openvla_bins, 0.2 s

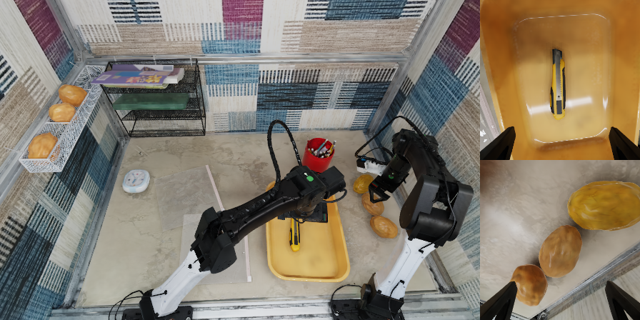R 489 110 915, 0 65 76, 73 -52 44, 94. L 187 169 812, 12 44 89, 99 4 -15, 93. Camera 885, 0 -64 -77

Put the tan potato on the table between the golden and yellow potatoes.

128 126 124 129 129 127 255 127 128 128 128 128 128 255
